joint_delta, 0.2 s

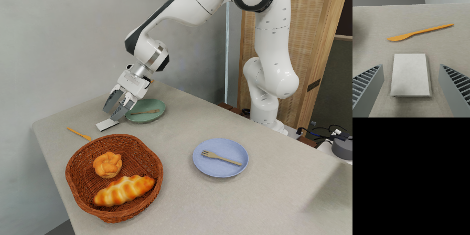R joints -22 4 -24 -129 90 146 -70, 530 -401 50, 82 -5 -57, -6 -100 0, 85. Camera 745 412 514, -47 -69 -56, -78 62 -11

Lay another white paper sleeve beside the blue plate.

R499517499501524494475501
